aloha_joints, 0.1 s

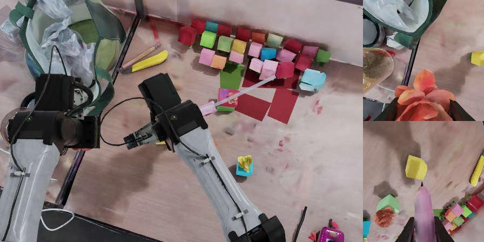R joints 45 132 127 -66 9 -86, 386 124 142, 34 12 -93, 71 62 33, 26. L joints 16 81 70 -62 0 0, 293 315 175, 29 8 -95, 28 -96 0, 62. Camera 101 20 953, 34 10 -93, 29 -96 0
[0.277, 1.421, 1.228, -1.074, 0.001, -0.004, 0.67, 0.792, 2.306, 2.221, -1.158, 0.163, -1.497, 0.28]

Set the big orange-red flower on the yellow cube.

[0.269, 1.444, 1.227, -1.057, -0.001, -0.004, 0.63, 0.804, 2.347, 2.219, -1.145, 0.164, -1.493, 0.00]
